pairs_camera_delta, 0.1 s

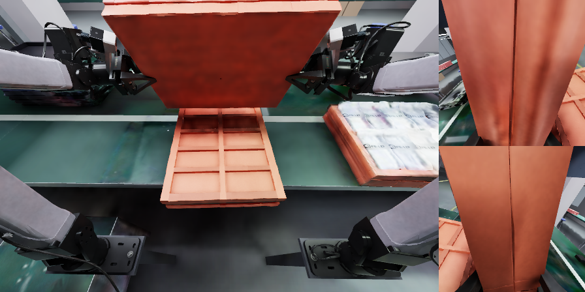R 196 -208 414, -99 -12 7, 13 -95 27, 47. L -190 -207 423, 99 -9 8, 11 95 -29, 48. Camera 463, -1 -61 -79

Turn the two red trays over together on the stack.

R: position x=+4 y=+12 z=+8 rotation rx=+17.9 ry=+5.2 rz=+0.2 grip=-8 | L: position x=+2 y=+12 z=+5 rotation rx=+18.5 ry=-4.0 rz=+0.5 grip=-8
